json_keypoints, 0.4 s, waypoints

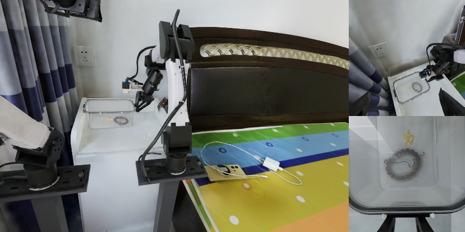R 361 -97 66, -4 44 -90, 100 4 -2, 25. L 248 90 422, 85 -31 -43, -34 -94 0, 92. Camera -413 -2 431, 84 -31 -44, -28 -95 14
{"right": {"points": [365.5, -149.7, 174.2, 338.3, -98.1, 66.9, 383.6, -96.1, 65.9]}, "left": {"points": [146.3, 126.3, 473.3, 229.4, 37.0, 422.0, 267.4, 142.2, 422.2]}}

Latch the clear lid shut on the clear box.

{"right": {"points": [357.4, -154.0, 240.3, 316.1, -111.8, 129.1, 392.3, -108.9, 128.0]}, "left": {"points": [146.3, 126.3, 473.3, 229.4, 36.9, 422.1, 267.5, 141.9, 422.4]}}
